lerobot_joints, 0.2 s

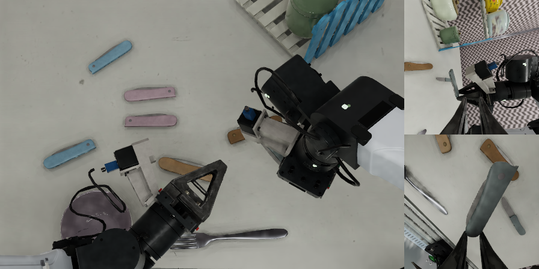R joints 38 84 63 -66 0 -22, 199 -141 107, 4 4 -100, 88 -47 1, 19. L joints -74 86 15 70 -32 -78, 181 -14 163, 73 -68 -1, -13 -16 98, 20. Camera -2 -3 853, 32 1 -95, 1 -100 -1
{"right_j1.pos": 38.2, "right_j2.pos": 83.9, "right_j3.pos": 63.3, "right_j4.pos": -65.9, "right_j5.pos": 0.0, "right_j6.pos": -21.8, "right_grip.pos": 20, "left_j1.pos": -74.5, "left_j2.pos": 85.5, "left_j3.pos": 14.7, "left_j4.pos": 69.8, "left_j5.pos": -31.8, "left_j6.pos": -78.3, "left_grip.pos": 21}

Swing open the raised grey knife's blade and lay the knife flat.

{"right_j1.pos": 40.1, "right_j2.pos": 81.6, "right_j3.pos": 68.7, "right_j4.pos": -70.1, "right_j5.pos": 0.7, "right_j6.pos": -17.4, "right_grip.pos": 0, "left_j1.pos": -73.8, "left_j2.pos": 91.0, "left_j3.pos": 19.3, "left_j4.pos": 70.4, "left_j5.pos": -29.1, "left_j6.pos": -78.2, "left_grip.pos": 21}
